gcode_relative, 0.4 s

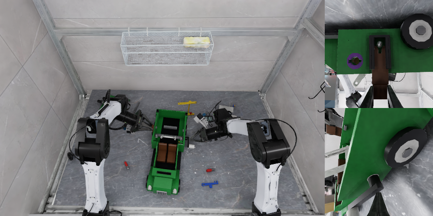R 375 -83 50, -2 88 -48, 38 -44 -82, 0. L 405 124 118, -9 -85 -51, 99 -11 2, 21. Camera -111 65 899, 63 0 -78, 0 -100 0

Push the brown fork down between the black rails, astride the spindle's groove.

T2 G91 G1 X2.2 Y-4.3 Z14.2 A-2.8 B-1.0 C0.4 S0.0
